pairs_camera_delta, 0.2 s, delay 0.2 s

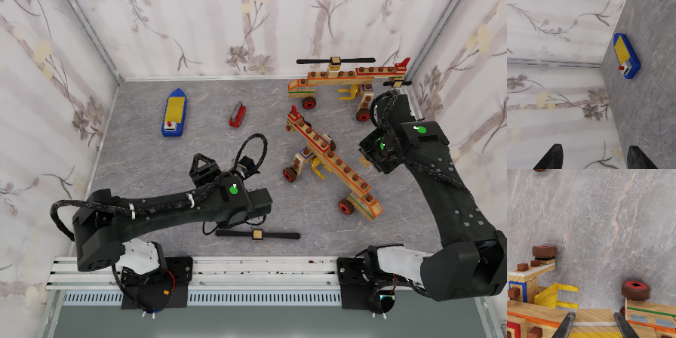R 324 -36 793, 10 10 99, 63 76 -14, 31. L -132 -13 743, -42 -65 63, 24 59 77, 49. Camera 879, -2 -47 -88

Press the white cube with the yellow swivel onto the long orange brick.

R: position x=-24 y=+11 z=-15 rotation rx=-1.0 ry=-0.1 rz=+3.3 grip=-31 | L: position x=+0 y=+0 z=+0 rotation rx=+0.1 ry=-0.1 rz=+0.0 grip=-1
